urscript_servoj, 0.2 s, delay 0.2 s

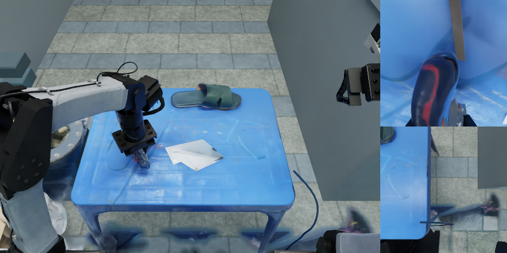R joints -12 77 98 -85 -5 -12, 272 -354 310, 45 0 -90, 1 -100 1, 92. L joints -29 109 77 -62 0 -60, 289 147 55, -6 3 -100, 52 -85 -6, 37. Camera -85 -1 692, 59 0 -81, 0 -100 0
servoj([-0.2077, 1.3475, 1.7128, -1.4808, -0.0881, -0.2085]) # right
rq_move(0) # right
servoj([-0.5112, 1.9090, 1.3479, -1.0751, 0.0025, -1.0546]) # left
rq_move(152) # left

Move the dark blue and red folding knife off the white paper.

servoj([-0.3181, 1.7515, 1.1908, -1.0256, -0.0017, -0.6295]) # left
rq_move(170) # left
